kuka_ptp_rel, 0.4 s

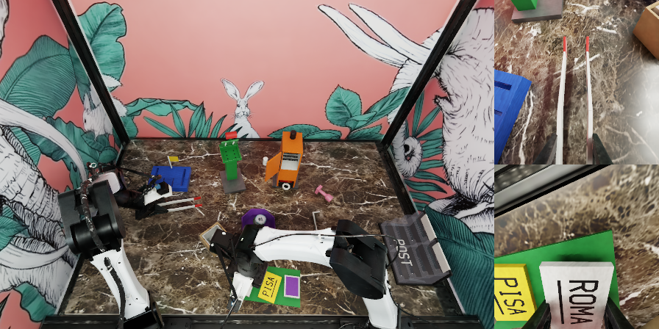R joints 67 118 83 -55 0 -91, 142 51 31, -1 1 -100, 37 93 1, 49. L joints 24 116 75 -51 43 102, 369 338 59, 24 -64 -73, -96 -24 -10, 32. Camera -129 65 887, 64 -1 -77, 0 -100 2

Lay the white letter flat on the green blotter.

R: PTP_REL {A1 -0.07, A2 -0.04, A3 -0.71, A4 0.76, A5 -0.04, A6 -0.06}
R: GRIP(38.9)
L: PTP_REL {A1 0.30, A2 3.58, A3 -0.03, A4 1.81, A5 0.20, A6 0.24}
L: GRIP(30.1)
